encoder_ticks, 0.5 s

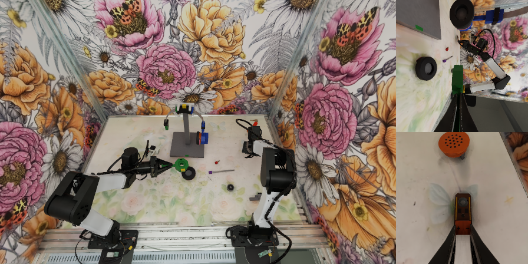R joints -5 109 65 -18 10 10, 432 -376 33, 45 -23 -86, -34 -94 7, 24. L joints -15 91 30 35 61 -66, 283 76 134, 19 -96 -20, 0 -20 98, 7. Camera -140 -58 887, 64 -1 -77, -1 -100 0
1986,3293,2793,1839,2165,2166,24,1881,3079,2389,2452,2745,1299,7

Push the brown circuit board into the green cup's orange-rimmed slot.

2015,3215,2837,1607,1897,1704,0,1881,3078,2389,2452,2745,1299,0
